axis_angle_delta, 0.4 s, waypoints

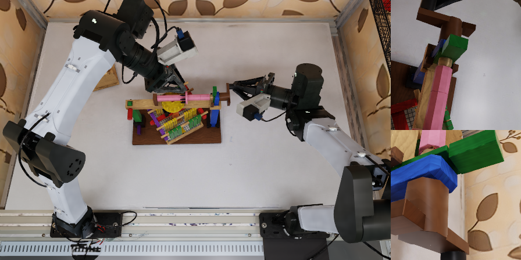R 364 -134 193, 41 88 -25, 50 1 87, 14. L 330 20 264, -13 -70 -70, -92 -19 36, 27. Camera 7 -18 856, 33 0 -94, 0 -100 0

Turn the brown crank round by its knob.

right position: -2.6 -0.1 -3.0; rotation: -0.53 0.85 -0.04 0.4; gripper: 0.0
left rotation: -0.35 0.93 -0.12 0.1; gripper: 2.7
